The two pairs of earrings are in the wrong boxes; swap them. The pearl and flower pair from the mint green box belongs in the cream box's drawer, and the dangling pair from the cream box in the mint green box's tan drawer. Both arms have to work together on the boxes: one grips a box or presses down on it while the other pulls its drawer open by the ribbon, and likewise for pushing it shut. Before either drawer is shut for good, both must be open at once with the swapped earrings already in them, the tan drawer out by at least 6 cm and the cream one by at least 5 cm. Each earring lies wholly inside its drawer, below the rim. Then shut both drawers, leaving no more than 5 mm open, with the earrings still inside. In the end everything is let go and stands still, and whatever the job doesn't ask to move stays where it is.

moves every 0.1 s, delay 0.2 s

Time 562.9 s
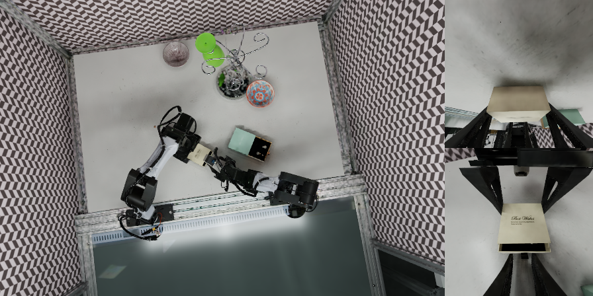C584 R484867274430559539548500588028 L468866284528595485547500588078

R493503505
R494504504
R495504503
R497504503
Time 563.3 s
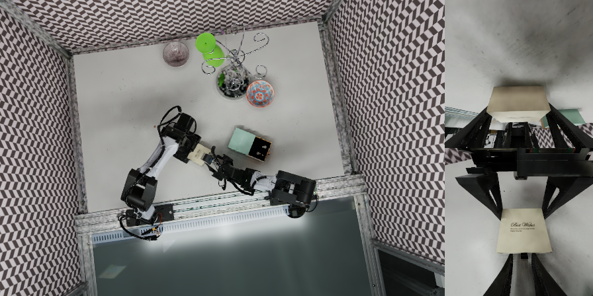C584 R482867275429559539548500588028 L468866284528595485547500588078

R497503503
R497502503
R497502503
R497502503
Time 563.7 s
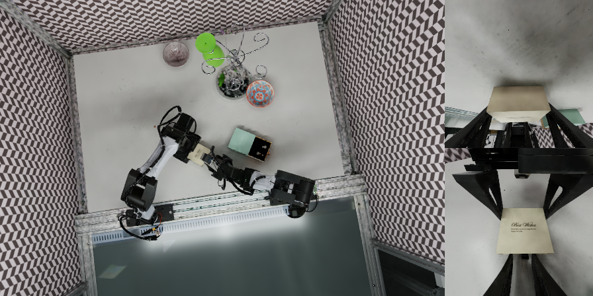C584 R482868275430560539548500588028 L468866284528595485547500588078

R497500502
R497498502
R497496502
R497496502
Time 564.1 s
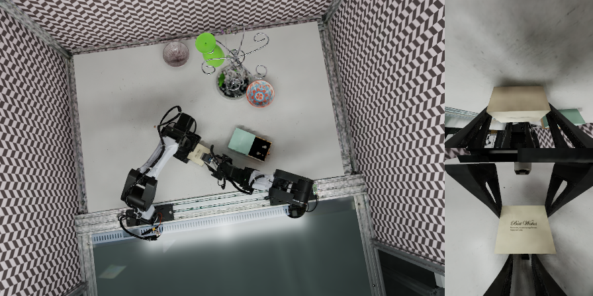C584 R482869275430561537547500588028 L468866284528595485547500588078

R497496502
R497496502
R499495501
R501494499
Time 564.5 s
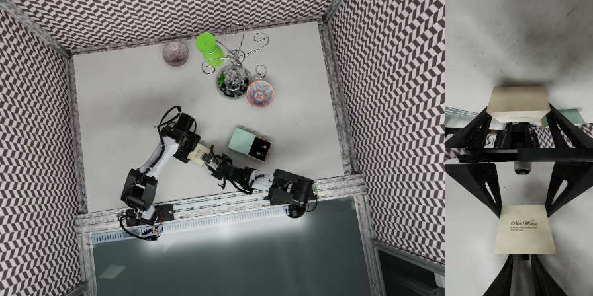C584 R482869275430561537547501588028 L468866284528595485547500588078

R504488497
R508481496
R509474495
R510473495
R516479496 L500498500
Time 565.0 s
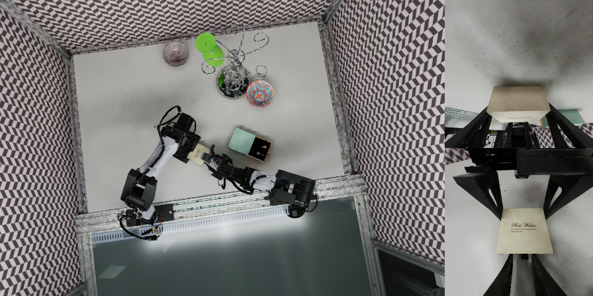C584 R482866275429559537547501588028 L468866284528595486547500588078

R524491497499500495500 L500496500
R540504497497500491500 L501493502500498500500
R552511496496498488500 L501490504500496500500
R553519493496497487500 L502489505500495500500
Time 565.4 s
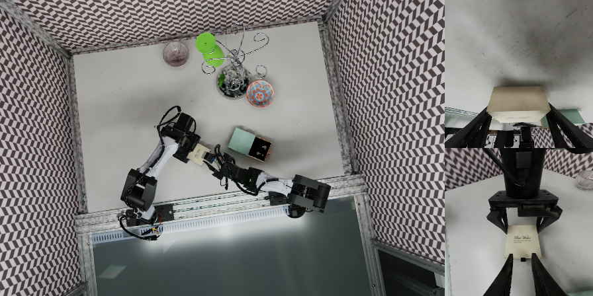C584 R482853276424551540548503588028 L468866284527595486547500588079

R555523490495495486500 L503487510500491500500
R555528487494494486500 L505486516500488500500
R560529487494494486500 L507486521501485500500
R560529486493494486500 L508489522501485500500
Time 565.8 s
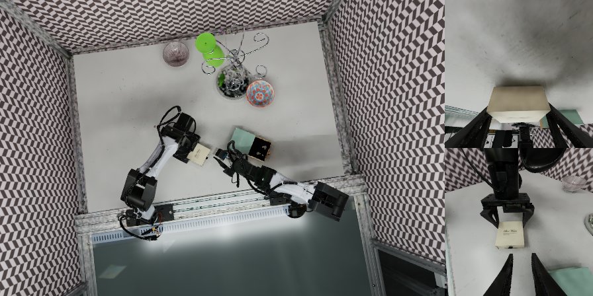C584 R494848279424551542549501587028 L468865284527595485544501590078

R558532484492492486500 L507493520500485500500
R557535482491492486500 L506495520500485500500
R556540478490490486500 L506496518501487500500
R554541475489489487500 L506496518502490499500
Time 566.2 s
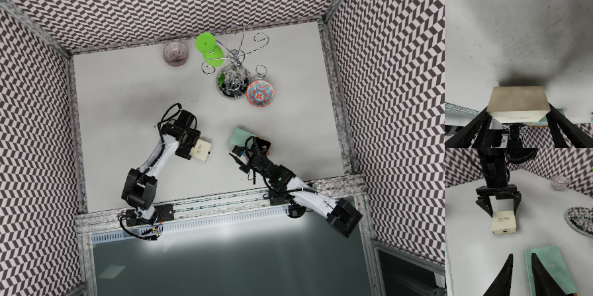C584 R509845283426551544550499586028 L469864288529595488534502594078

R552542473488488488500 L505496517503492499500
R549542470487487489500 L505497516503494499500
R545542467486486491500 L505497515503495499500
R540540465486485493500 L504498514503496499500
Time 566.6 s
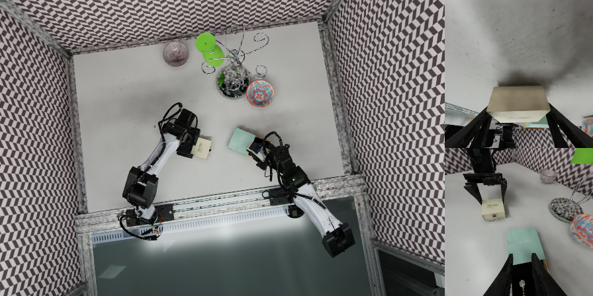C584 R527847287430554547552494585028 L470864289529595489527503596078

R535534465487484497500 L504499513503496499500
R530527466489483500500 L504500513503497499500
R520517468492483503500 L504500512503497499500
R510511469494483505500 L503501510502497499500
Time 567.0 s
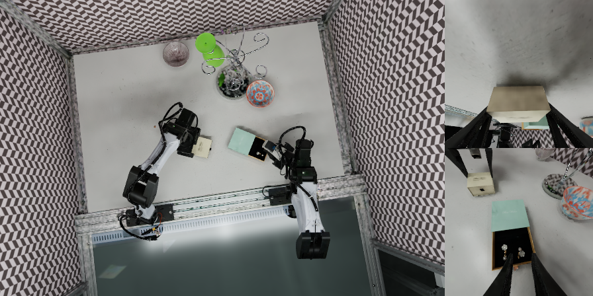C584 R546856287437564543552495585028 L470865290529595490525503597078

R503506471496484506500 L503501509502497499500
R494502473496487506500 L502500508502497499500
R488499474496491507500 L502500508502497499500
R483498475494493508500 L502500507502497499500
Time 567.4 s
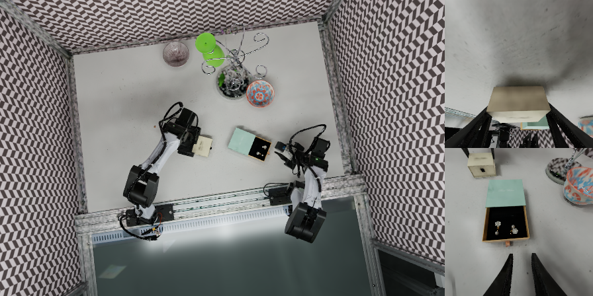C584 R555861286436568536545496589028 L470866291529595491525502597078

R483498476492496509500 L502500507502497499500
R483498477491497509500 L502500507502497499516
R483498477490498510500 L502500507502498499516
R485499478490499509500 L501500506501498500511
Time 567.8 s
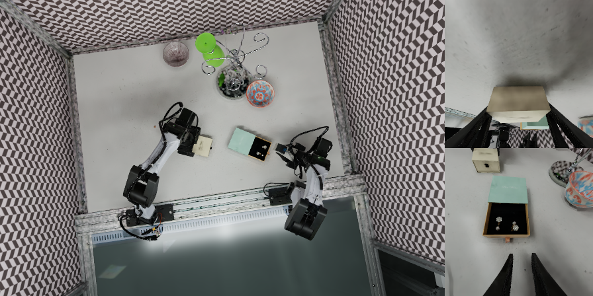C584 R556861285435567535540491591028 L471866291529595491524501597081

R488500480491499507500 L500499504
R490502483492500505500 L499500503
R493503486493500504500 L500499503
R495503490494500503500 L500498503
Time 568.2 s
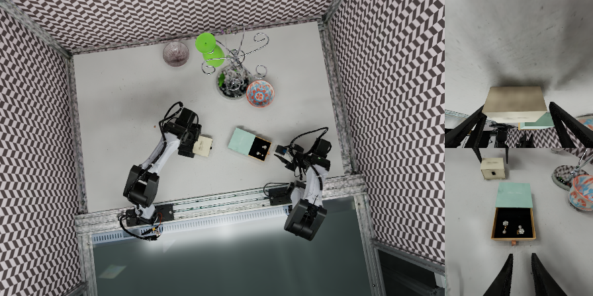C584 R554860283431565532539496592028 L471866292530595493523500597093

R498502495496500501500 L500497502
R500502498 L500494501
L500491500
L500484501
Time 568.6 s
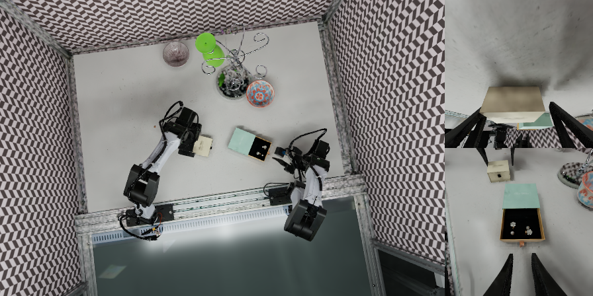C584 R552860280429564529539501592028 L471866293530595493522500597094

L500480500
L503478499501502499500
L506478498502503499500
L517478497505508498500
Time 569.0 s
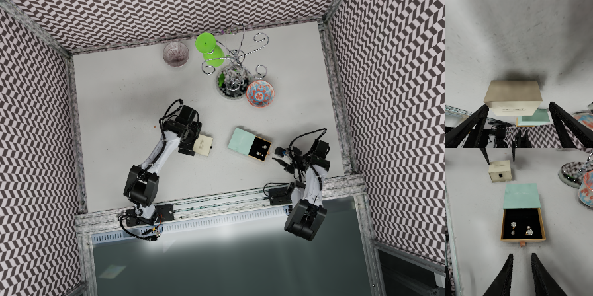C584 R552860280429564528539502592028 L472862294530595493522500597094

L528477498508513496500
L541478497512518495495
L546480497514521494495
L535485499512517494490
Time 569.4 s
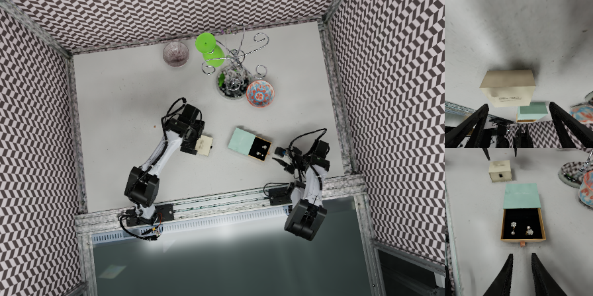C584 R552860280429564528539502592028 L476858295531595495527496596093

L536488503513517494490
L540490505514519493490
L535491505512516494490
L540496503513518494490
